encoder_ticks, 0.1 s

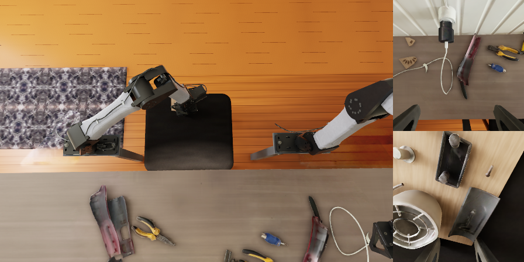R joints 120 164 92 -17 1 -74, -205 -49 -276, 0 1 -100, -24 97 1, 43. L joints 12 76 99 -84 7 12, 276 442 305, 48 -1 -88, -2 -100 0, 92. Camera 111 -2 841, -19 0 -98, 1 100 0
3416,3919,3097,1858,2054,1201,43,2188,2918,3174,1093,2126,2179,92

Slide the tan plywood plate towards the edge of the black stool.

3400,3920,3096,1855,2052,1191,52,2188,2918,3174,1093,2126,2179,92
